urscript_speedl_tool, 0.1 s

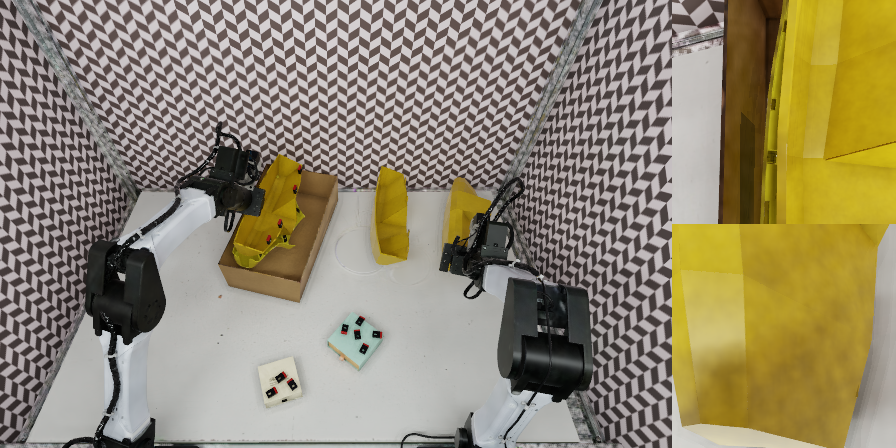R 318 796 552, 8 75 66, 98 6 -19, 94. L -214 717 678, 10 76 64, 97 7 -24, 3. Camera 870, 0 77 64, 100 0 0

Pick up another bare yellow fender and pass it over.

speedl(in_tool([0.000, 0.000, 0.000, 0.00, 0.00, 0.00]), a=5) # right
rq_move(1) # right
speedl(in_tool([-0.016, 0.001, 0.017, 0.00, 0.00, 0.00]), a=5) # left
rq_move(255) # left
